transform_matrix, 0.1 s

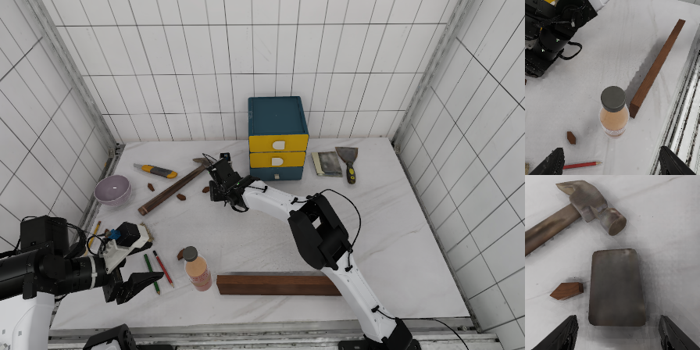R 495 104 41, 65 26 -71, 24 -96 -14, 66. L 149 212 244, 41 -71 -57, -87 -50 -1, 72. Camera -93 -14 805, 64 -1 -77, -2 -100 0
right matrix: 0.723 0.236 0.649 0.495 0.078 -0.962 0.262 0.104 0.686 -0.139 -0.714 0.041; gripper: 0.066
left matrix: 0.280 -0.866 0.415 0.149 -0.497 -0.500 -0.709 0.212 0.821 -0.008 -0.571 0.244; gripper: 0.072

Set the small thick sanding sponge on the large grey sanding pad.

right matrix: 0.705 0.258 0.661 0.508 0.080 -0.955 0.286 0.111 0.705 -0.149 -0.694 0.030; gripper: 0.065
